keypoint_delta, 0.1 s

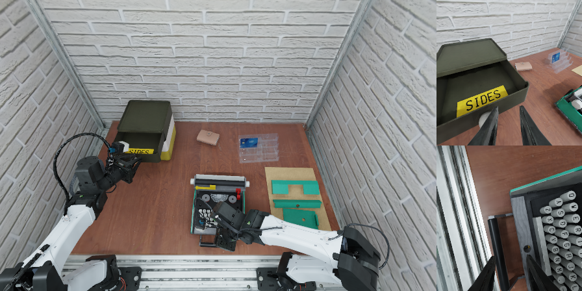R 9 826 243, -40 91 13, 22 -4 97, 40. L -301 678 480, 43 29 85, 89 0 -45, 31. Camera 905, 1 78 63, 100 -1 0

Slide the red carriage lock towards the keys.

R519475535505503532547510502 L503502514558504426590504452
